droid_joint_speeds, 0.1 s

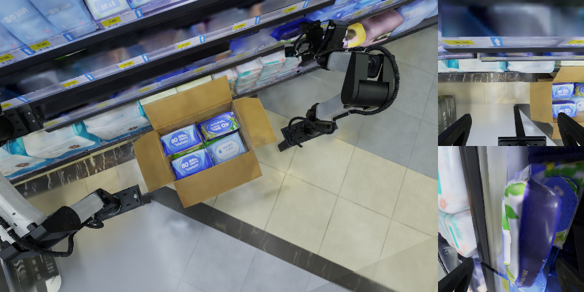R joints -26 84 27 18 -21 -107, 344 -506 362, 81 0 -59, 59 1 81, 93. L joints 14 77 97 -85 7 12, 270 445 602, 45 -2 -89, -1 -100 2, 94. Camera -93 17 1251, 16 -6 -98, -36 -93 0

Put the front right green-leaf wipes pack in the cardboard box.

[0.05, 0.26, 0.11, 0.12, 0.04, 0.04, 0.00, 0.00, 0.00, 0.00, 0.00, 0.00, 0.00, 0.00]
